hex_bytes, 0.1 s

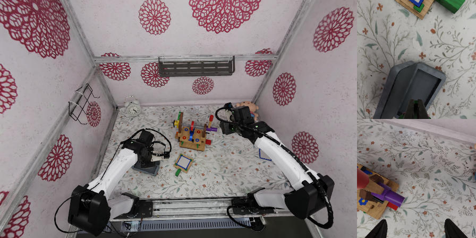R 252 633 493, -12 71 70, 96 -9 25, 61. L -148 772 344, 18 97 19, 8 18 -98, 4. Camera 891, -1 77 64, 100 1 0

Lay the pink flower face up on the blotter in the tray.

7B37E57B97F681D80B6478297D57FE8288417ACFFF
